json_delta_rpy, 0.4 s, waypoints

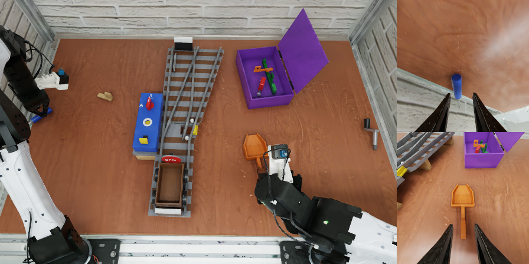R 201 -175 69, 76 9 -65, 13 -99 1, 38. L 400 497 40, -18 9 -98, -70 -71 6, 38. Camera -6 6 716, 44 0 -90, 1 -100 0

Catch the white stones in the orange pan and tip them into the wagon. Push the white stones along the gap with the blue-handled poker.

{"right": {"position": {"x": -0.1, "y": 2.7, "z": -28.7}, "rotation": {"roll": 0.6, "pitch": -0.2, "yaw": 0.7}}, "left": {"position": {"x": 7.4, "y": 4.8, "z": -14.6}, "rotation": {"roll": 1.0, "pitch": -2.8, "yaw": -0.5}, "grip": 0.43}}
